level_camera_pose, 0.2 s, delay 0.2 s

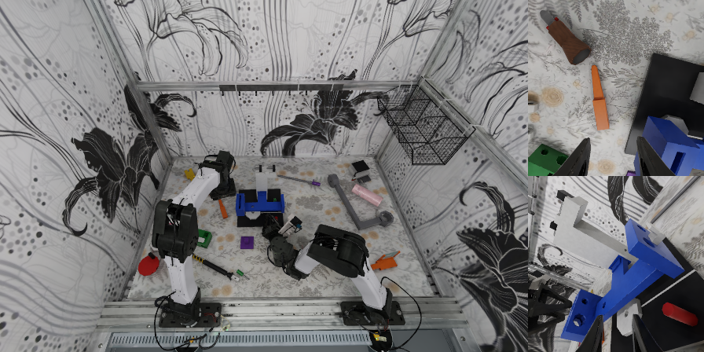R 23 813 455, -21 8 97, 52 86 4, 29. L -171 776 544, -4 97 26, 97 -3 26, 42. Camera 895, 0 77 64, 100 1 0
R506703364479508597552586504029 L457694386496597526597497526042

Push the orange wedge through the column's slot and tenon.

R506701360479518596576565504029 L452707385495599512593500538040
